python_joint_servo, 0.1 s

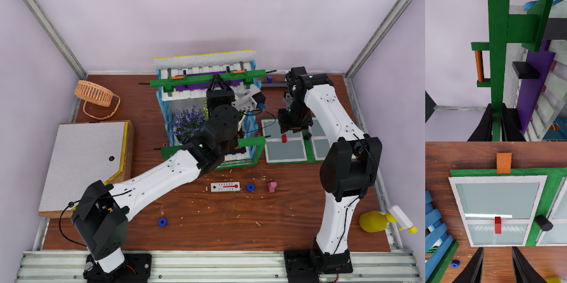R joints 6 126 111 -78 -1 5, 415 -256 88, -3 0 -100, 2 -100 0, 38. L joints -50 107 86 24 -56 92, 442 -5 336, 100 9 1, 1 0 -100, 12. Camera 9 11 875, 42 0 -91, -2 -100 -1
right.servo_j([0.101, 2.193, 1.944, -1.356, -0.010, 0.089])
right.gripper.move(0.038)
left.servo_j([-0.864, 1.873, 1.494, 0.421, -0.969, 1.601])
left.gripper.move(0.012)

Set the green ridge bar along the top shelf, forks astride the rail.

left.servo_j([-0.863, 1.876, 1.491, 0.427, -0.970, 1.601])
left.gripper.move(0.000)
